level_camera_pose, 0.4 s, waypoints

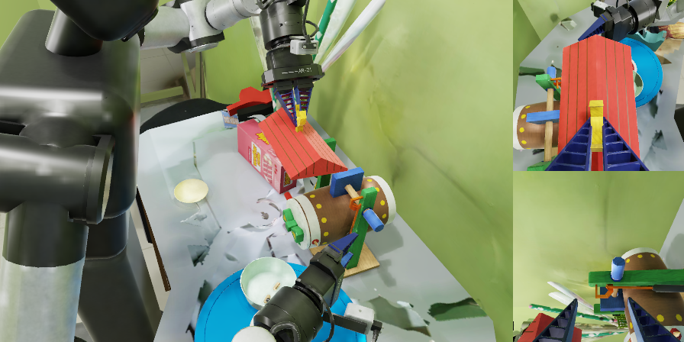R 176 607 469, 70 0 71, 0 100 0, 56. L 85 467 671, 17 67 -72, -97 -2 -25, 12. Camera 851, 0 67 75, 100 0 0
R544652367570500571500600500056 L521617418517567428403498475012

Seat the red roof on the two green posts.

L542623418520573435405498468000
